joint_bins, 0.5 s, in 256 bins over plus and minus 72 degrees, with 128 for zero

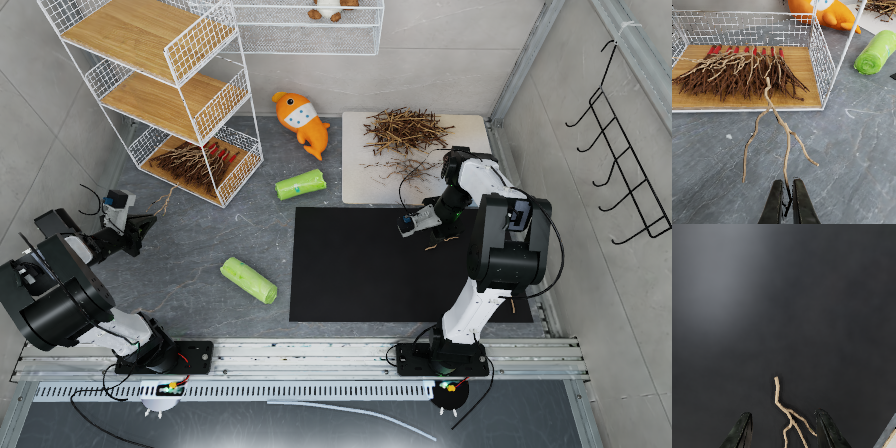R joints -5 100 69 -64 -9 -113, 286 -299 69, -8 16 -98, 95 31 -3, 38. L joints 42 82 32 -8 60 53, 298 374 103, 77 -48 -42, -51 -86 4, 6. Camera -173 -47 891, 51 -2 -86, 0 -100 3

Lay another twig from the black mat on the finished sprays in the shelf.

125 133 116 146 130 125 110 96 165 158 152 112 105 0
